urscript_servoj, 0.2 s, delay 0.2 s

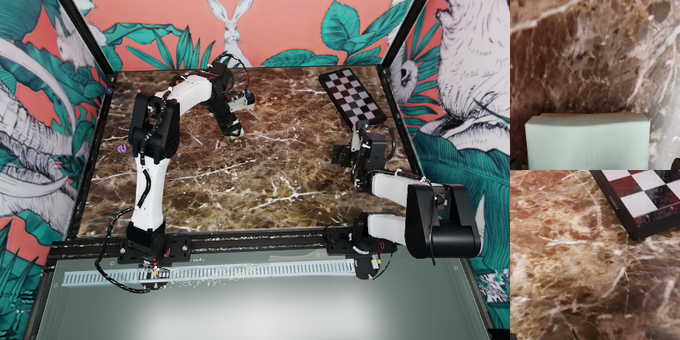R joints -1 67 12 18 2 1, 299 -318 65, 80 -8 -60, -7 -100 3, 95. L joints -23 130 103 -50 13 44, 430 73 42, 10 -30 -95, -94 -35 1, 96. Camera -182 27 844, 47 -3 -88, -5 -100 1
servoj([-0.0206, 1.1702, 0.2152, 0.3198, 0.0380, 0.0170]) # right
rq_move(3) # right
servoj([-0.4093, 2.2649, 1.8020, -0.8767, 0.2315, 0.7746]) # left
rq_move(0) # left

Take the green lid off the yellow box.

servoj([-0.4077, 2.3017, 1.8118, -0.8632, 0.2263, 0.7685]) # left
